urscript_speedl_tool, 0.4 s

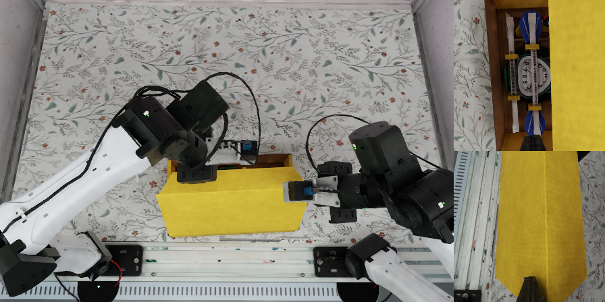R 147 633 123, -62 78 9, -4 -14 99, 0. L -23 668 186, 35 94 -3, 0 -3 -100, 0. Camera 867, 1 95 31, 100 -1 0

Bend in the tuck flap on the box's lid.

speedl(in_tool([0.008, -0.039, -0.015, -0.06, 0.06, -0.03]), a=5) # right
rq_move(255) # right
speedl(in_tool([0.012, 0.034, -0.032, 0.45, -0.01, 0.16]), a=5) # left
rq_move(255) # left
